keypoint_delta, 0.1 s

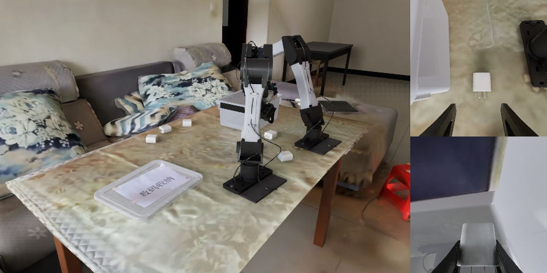R 339 458 1525, 36 92 -13, 60 -13 79, 42. L 263 452 1264, 45 75 49, 70 4 -71, 61. Camera 553, 0 39 92, 100 0 0

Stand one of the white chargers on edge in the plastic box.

R500500500506499509493502491 L500531499497502495503508488
